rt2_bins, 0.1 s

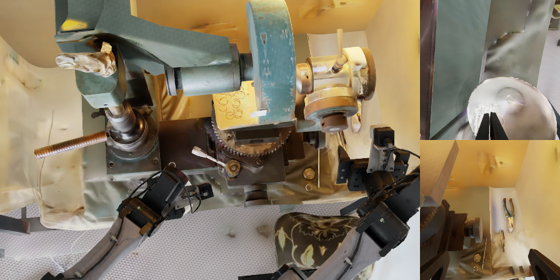R 269 -402 306, 83 -1 -56, -2 -100 -1, 92. L 262 9 92, 38 -26 -89, -92 -12 -36, 3. Camera 35 -55 1367, 26 -3 -97, -10 -99 0

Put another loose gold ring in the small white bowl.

0 128 128 128 128 128 128 0 128 128 128 128 128 128 255
